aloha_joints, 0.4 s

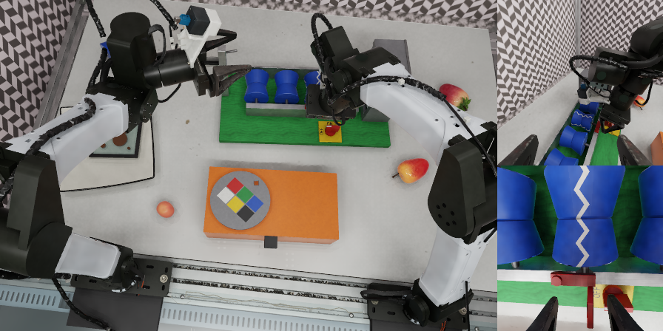R joints 30 119 94 -52 1 26, 391 -81 72, 20 10 -97, 7 -99 -9, 46. L joints -9 90 51 26 54 10, 392 104 260, 44 -89 -11, -90 -44 0, 70. Camera -11 50 799, 33 2 -94, 10 -99 1
[-0.158, 1.563, 0.897, 0.456, 0.938, 0.173, 0.76, 0.526, 2.080, 1.641, -0.907, 0.015, 0.452, 0.49]

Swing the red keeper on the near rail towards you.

[-0.158, 1.563, 0.897, 0.456, 0.938, 0.173, 0.76, 0.542, 2.073, 1.632, -0.882, 0.017, 0.548, 0.50]
